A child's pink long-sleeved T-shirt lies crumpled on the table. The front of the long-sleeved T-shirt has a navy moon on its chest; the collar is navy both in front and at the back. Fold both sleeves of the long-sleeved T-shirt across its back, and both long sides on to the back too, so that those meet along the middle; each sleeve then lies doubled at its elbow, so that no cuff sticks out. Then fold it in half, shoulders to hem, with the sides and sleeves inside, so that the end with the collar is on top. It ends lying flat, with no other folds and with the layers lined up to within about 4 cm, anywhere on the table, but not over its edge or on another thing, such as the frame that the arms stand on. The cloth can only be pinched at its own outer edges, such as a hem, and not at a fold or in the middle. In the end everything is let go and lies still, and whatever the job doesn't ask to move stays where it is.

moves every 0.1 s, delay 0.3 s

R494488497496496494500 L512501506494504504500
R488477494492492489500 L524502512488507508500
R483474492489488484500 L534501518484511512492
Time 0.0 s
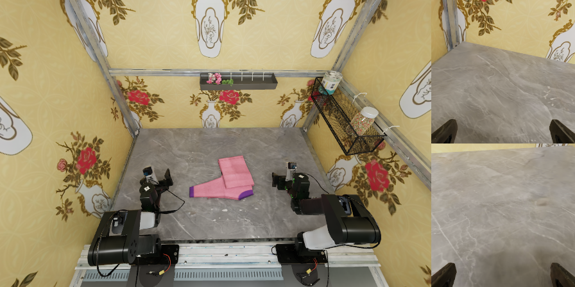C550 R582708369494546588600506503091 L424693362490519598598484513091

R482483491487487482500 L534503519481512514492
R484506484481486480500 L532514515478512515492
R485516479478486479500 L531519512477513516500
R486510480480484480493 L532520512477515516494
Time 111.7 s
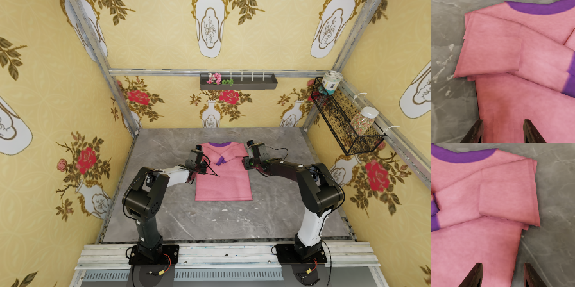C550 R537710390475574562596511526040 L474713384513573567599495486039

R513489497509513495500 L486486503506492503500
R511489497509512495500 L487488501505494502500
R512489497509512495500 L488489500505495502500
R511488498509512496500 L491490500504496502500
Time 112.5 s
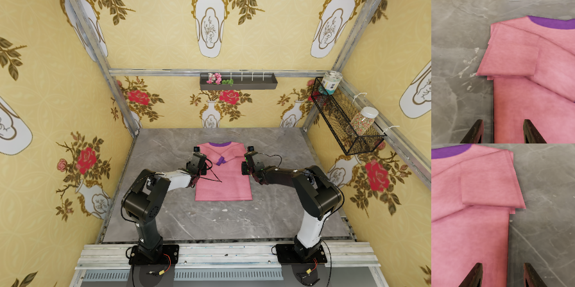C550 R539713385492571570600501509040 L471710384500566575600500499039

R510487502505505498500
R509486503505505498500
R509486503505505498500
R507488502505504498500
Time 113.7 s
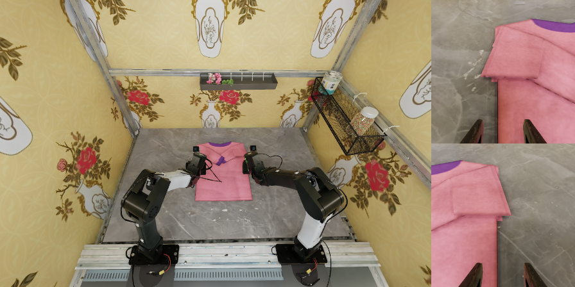C550 R542709386500566575600499501040 L470709384499566575600501501039

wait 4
R496509506499499500500 L499507505499498500500
R494514512499498500500 L497513508499497500500
R492519516 L496517511500496500500
R491519518 L496518513500495500500
R491513518501497501500 L496514514501495499500
R491508517502497501500 L497509515501495499500
R492506515502497501500 L497504514502495499500
R494507513 L498505512502496500500
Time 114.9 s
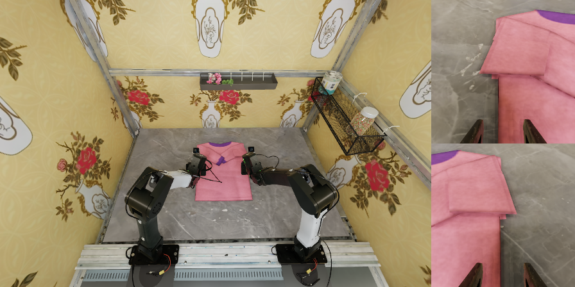C550 R540714388500567574600498502040 L469714385498567574600502502039

R496509510 L498508509502497500500
R497511509 L497511508501497501500
R498510508 L497510507501497501500
R498509507500498499495 L496509505501497501496
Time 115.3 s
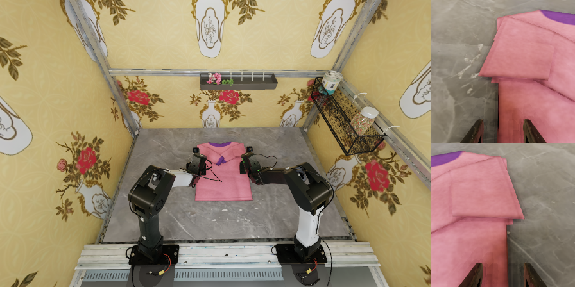C550 R539716390498566575600499503040 L469716387497567575600501503039

R499507506500498499495 L496507505501497501500
R499507506500499499492 L496507504500497501492
R499508506500499499495 L495508503499497501494
R500508505499499499492 L495509503499497501492
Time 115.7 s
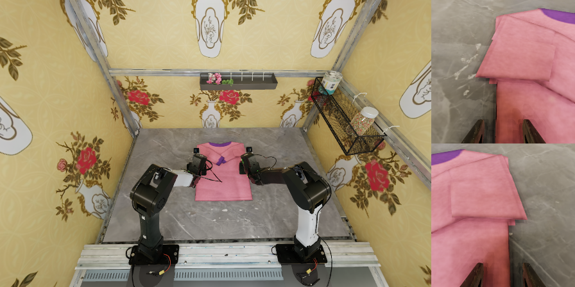C550 R538717391498566575600500503037 L470717388498566575600500503037

R500508505499499499494 L495509503499497501495
R500505505500499499490 L495509503499497502490
R501505503499499499493 L496507502500497501492
R501505500 L497502502
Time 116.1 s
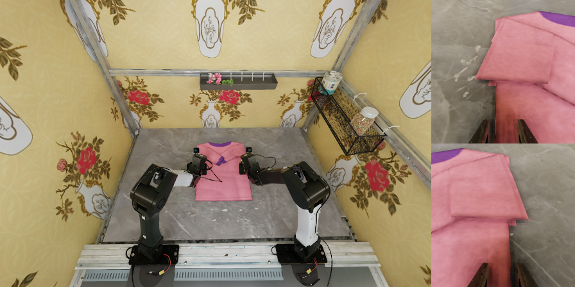C550 R538718391497565576600500504026 L469717388498566575600500503026

R501505499 L497503501
R501504498 L498502500
R501504497 L498502500
R501504497498500500481 L499502499499500501482
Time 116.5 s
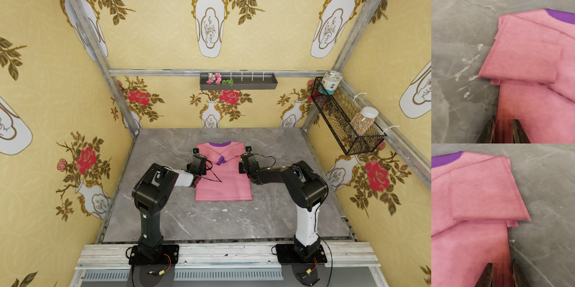C550 R538718393497565576600499504019 L469718389496565576600500505018

R501504497498500500481 L499502499499500501482
R501504496498500499489 L500503498498501501488
R501504496498500499489 L501502498498501500488
R501504497498500499489 L501502498498501500488
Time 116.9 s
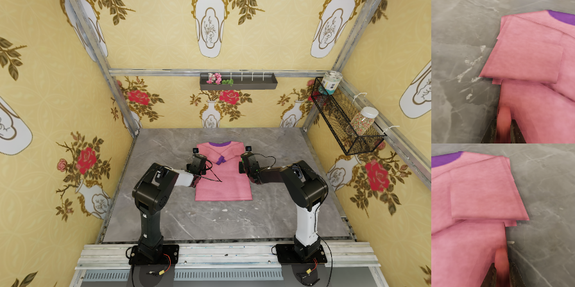C550 R538718393497565576600500505012 L468718389495565576600501507013

R501504497 L501502498
R501504497 L501502498
R501504497 L501502498
R501503497 L501502498
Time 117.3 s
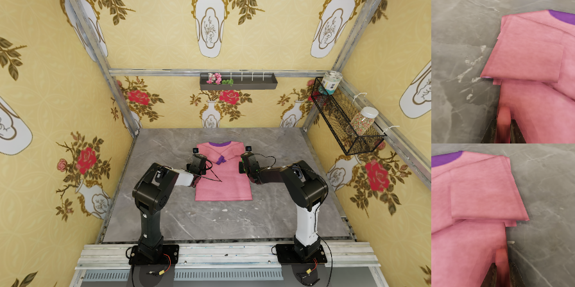C550 R538718393497565576600500505012 L468718389494565576600501507012

R501503497 L501502498
R501503497 L501502498
R501502498 L500502498
R501502498 L500502498
R501502498 L500502498
R501502498 L500501498
R501502498 L500502498
R501502498 L500501498
R501502498 L500501498
R502502499 L500501498
R502502499 L499501498
R501502499 L499501499
R501502498 L500501498
R502499484 L501498485
R504496469 L502496471
R506495464 L502495467500501501490
R504495460500501500490 L505494464
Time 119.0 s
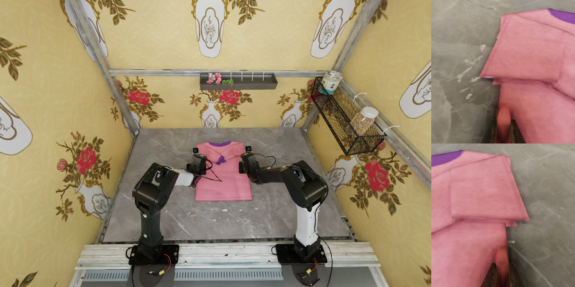C550 R538718393497565576600500505012 L468718389495566575600501507012

R502495460 L505495464
R501495464502502501490 L504495467
R501495463502502502490 L503495466502499500490
R502495463502503502490 L503495465
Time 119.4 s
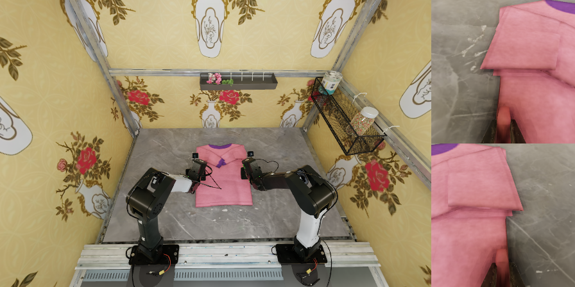C550 R540718382498566575600498504012 L469718379496567574600501504012

R502495465502502503490 L502495468503499500490
R500494478502502503530 L501494481503498500529
R499494492502501503530 L499494494503498499529
R498494500503501503522 L499493501504497499522
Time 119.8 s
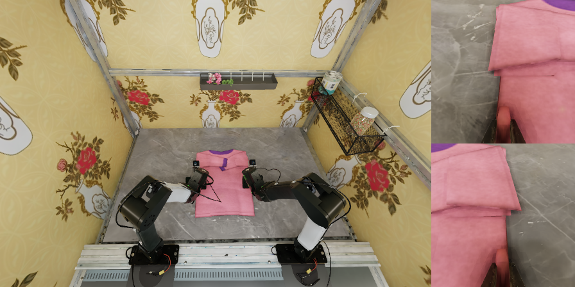C550 R541718369500567575600497503012 L470718366497568573600502502012

R493494501502499504500 L503493502504499498500
R493494501503499505500 L504493502504500498500
R492494501502498505500 L504494502503500498500
R503474502501498504500 L515474503499505499500
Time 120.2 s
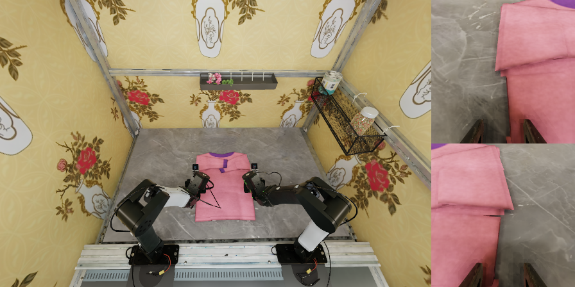C550 R543718365503567575600495500040 L469718363495568573600503504039

R515454504500498503500 L527455504494510501500
R532443507499498503500 L539446506491516502500
R545440513501499502500 L544446507489519503500
R546458515500498501500 L535470500487520506500
